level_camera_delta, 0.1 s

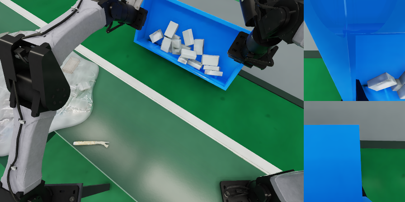R 287 407 334, 28 88 38, 82 -2 -57, 4. L -31 437 552, 45 65 62, 81 -1 -58, 4. Camera 557, 1 91 42, 100 -1 0

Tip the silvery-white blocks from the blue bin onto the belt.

R525474539527502482496 L529474546526501481496
